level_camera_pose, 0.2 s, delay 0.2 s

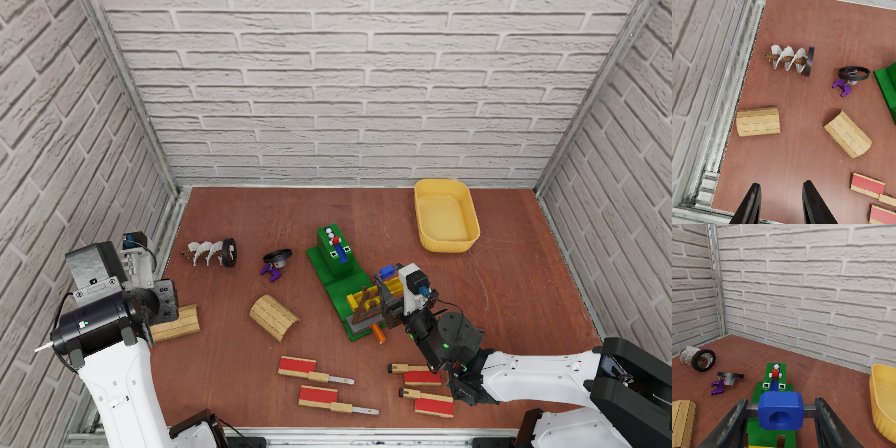R 110 666 414, -44 -5 89, 90 -5 44, 50. L -310 618 338, -12 79 60, 98 0 20, 28. Camera 901, 0 77 63, 100 0 0
R527666354456495589590495544050 L422655335488579560598500520028

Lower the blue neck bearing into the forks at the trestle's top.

R523671355458500591591499542045 L423655335488579560598500520028
